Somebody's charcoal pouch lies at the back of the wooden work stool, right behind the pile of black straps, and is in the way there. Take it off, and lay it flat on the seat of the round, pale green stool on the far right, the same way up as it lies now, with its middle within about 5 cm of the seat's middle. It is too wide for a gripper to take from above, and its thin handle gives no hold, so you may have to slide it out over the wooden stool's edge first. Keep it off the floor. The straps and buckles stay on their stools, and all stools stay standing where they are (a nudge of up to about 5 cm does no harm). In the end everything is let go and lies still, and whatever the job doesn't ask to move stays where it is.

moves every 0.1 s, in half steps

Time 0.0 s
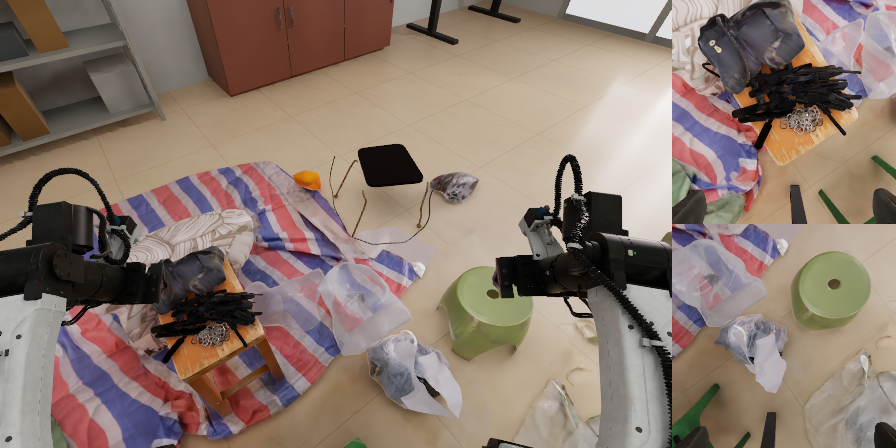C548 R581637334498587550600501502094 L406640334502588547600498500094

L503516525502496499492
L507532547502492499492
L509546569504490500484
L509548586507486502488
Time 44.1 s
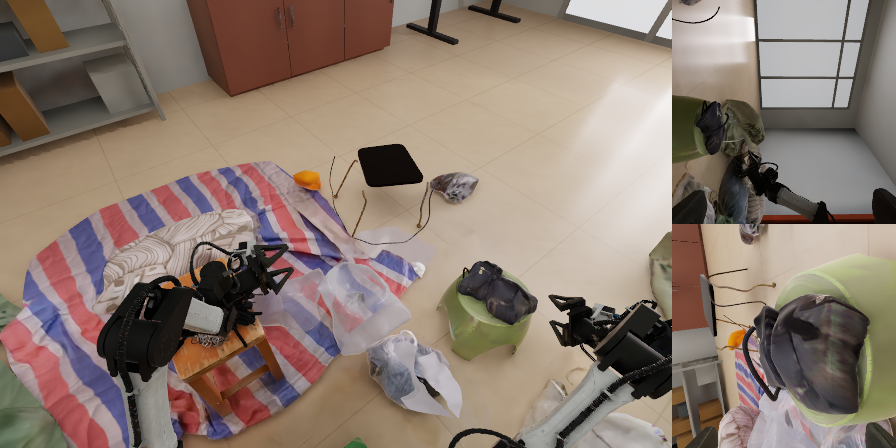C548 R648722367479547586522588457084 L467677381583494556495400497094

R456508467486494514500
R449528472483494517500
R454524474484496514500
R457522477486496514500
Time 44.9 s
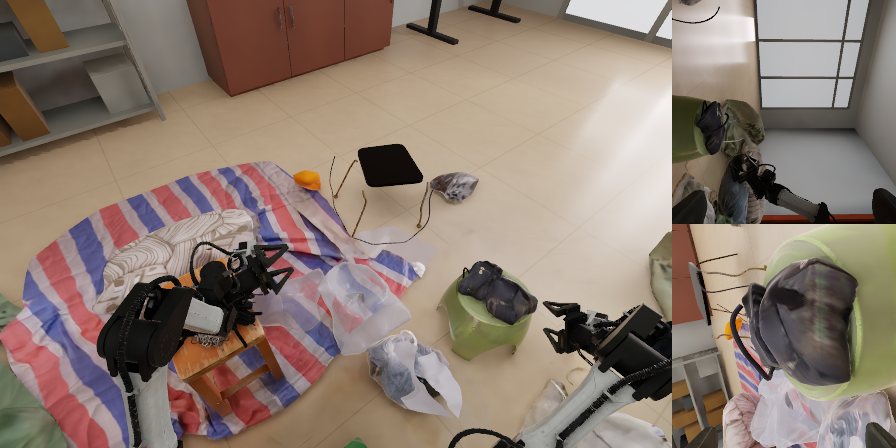C548 R643725363473551582516586452084 L467677381583494556495400497094

R502492499
R504496500
hold
R504502499
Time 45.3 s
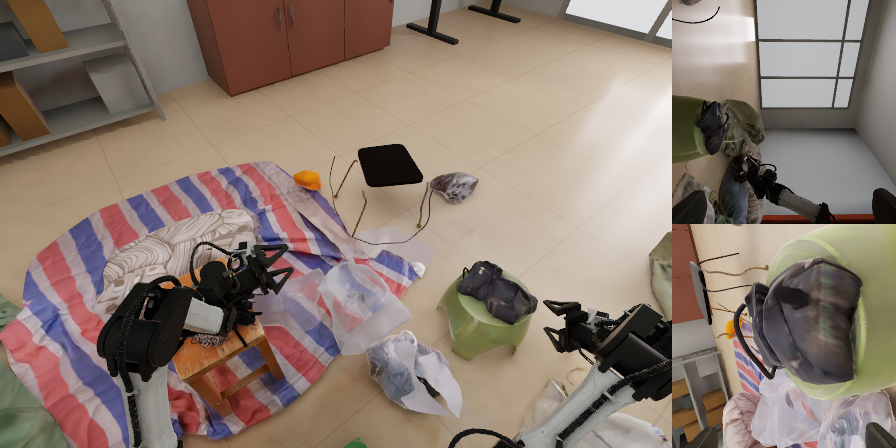C548 R643723363473550582517586452084 L467677381583494556495400497094

R504502499
hold
hold
hold
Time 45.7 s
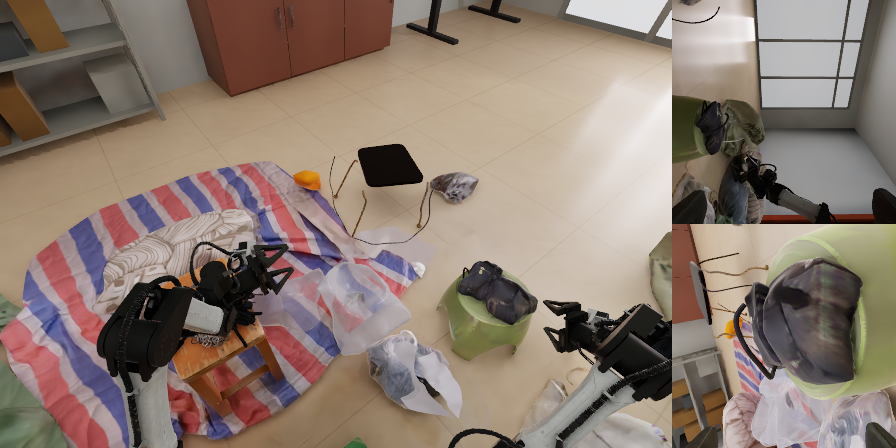C548 R643723363473550582516586452084 L467677381583494556495400497094

hold
hold
hold
hold
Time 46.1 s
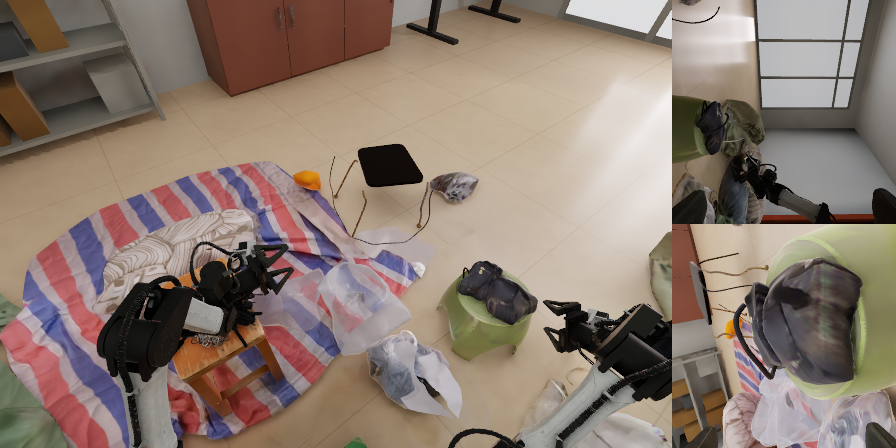C548 R643723363473550582517586452084 L467677381583494556495400497094

hold
hold
hold
hold
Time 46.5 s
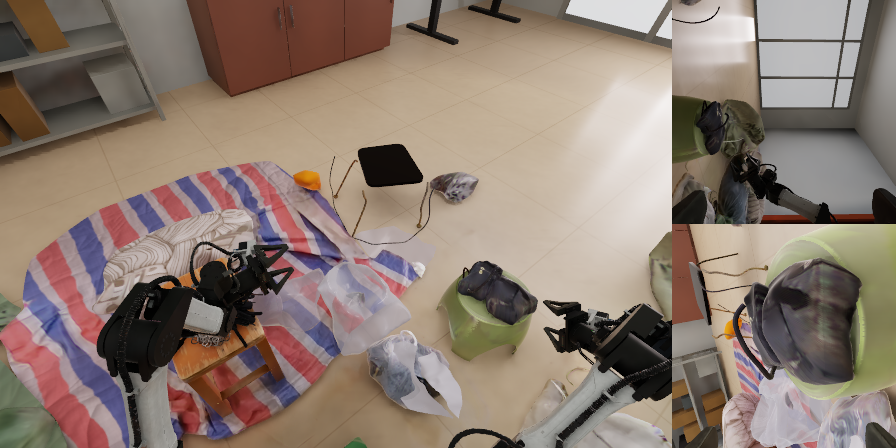C548 R643724363473551582517586452084 L467677381583494556495400497094

done
